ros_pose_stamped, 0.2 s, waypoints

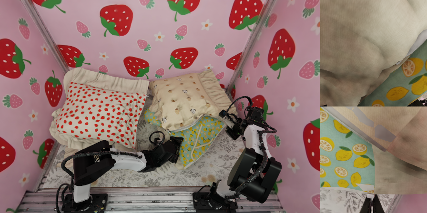R 322 -422 135, 55 10 -83, 58 -76 29, 4. L 245 -154 91, 61 -64 -46, 48 -17 86, 83. Camera -123 -48 876, 63 0 -78, -1 -100 0
right_pose: {position: {x: 0.3220, y: -0.4217, z: 0.1349}, orientation: {x: 0.892, y: 0.345, z: 0.286, w: 0.055}}
right_gripper: {position: 0.0042}
left_pose: {position: {x: 0.2447, y: -0.1544, z: 0.0909}, orientation: {x: 0.754, y: 0.405, z: 0.134, w: 0.500}}
left_gripper: {position: 0.0830}

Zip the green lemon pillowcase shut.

right_pose: {position: {x: 0.2914, y: -0.4406, z: 0.1273}, orientation: {x: 0.905, y: 0.330, z: 0.267, w: 0.038}}
right_gripper: {position: 0.0000}
left_pose: {position: {x: 0.2238, y: -0.1683, z: 0.1038}, orientation: {x: 0.773, y: 0.389, z: 0.137, w: 0.482}}
left_gripper: {position: 0.0729}
